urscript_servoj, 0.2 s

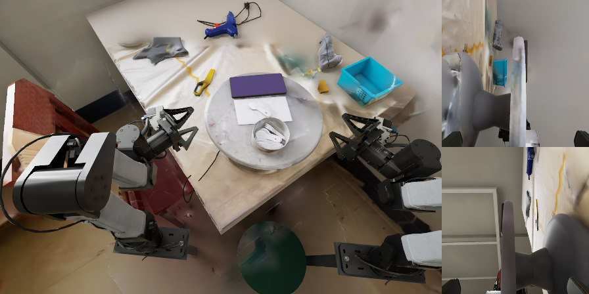R joints -1 93 12 77 -42 87, 334 -206 136, 76 65 -4, -3 -4 -100, 87. L joints 8 94 13 80 53 -90, 326 220 142, 71 -71 -1, 2 1 100, 92. Camera -29 85 658, 46 7 -88, 9 -100 -4
servoj([-0.0246, 1.6146, 0.2159, 1.3396, -0.7370, 1.5181]) # right
rq_move(14) # right
servoj([0.1415, 1.6351, 0.2228, 1.3945, 0.9260, -1.5741]) # left
rq_move(0) # left

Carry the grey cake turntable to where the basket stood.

servoj([-0.0046, 1.6261, 0.2156, 1.3939, -0.7820, 1.5757]) # right
rq_move(13) # right
